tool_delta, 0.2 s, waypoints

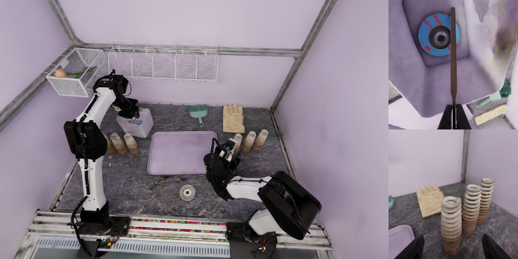R 185 666 415, 55 11 83, 84 -2 -55, 69. L -296 672 616, 25 94 22, 34 -30 89, 5. Camera 824, 1 79 62, 100 -1 0

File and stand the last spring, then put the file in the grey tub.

R500500500501499501500 L498495505503499501495
